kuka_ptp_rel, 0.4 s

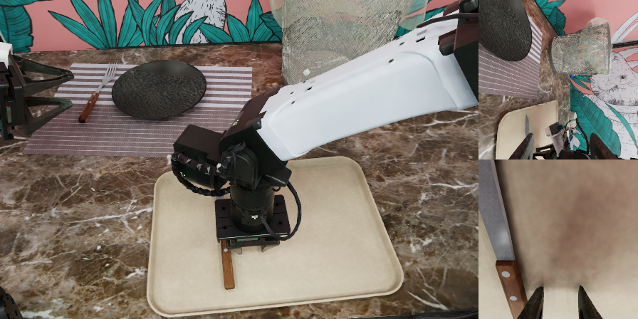R joints 64 112 70 -48 1 61, 156 0 17, 0 0 -100, 3 -100 0, 29. L joints 18 78 47 -24 68 -26, 322 264 205, 54 -79 -30, 1 -35 94, 47. Camera -129 32 551, 66 -3 -75, -6 -100 -1

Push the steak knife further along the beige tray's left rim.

R: PTP_REL {A1 1.99, A2 6.05, A3 9.43, A4 -3.32, A5 -0.05, A6 2.05}
R: GRIP(30.2)
L: GRIP(49.6)
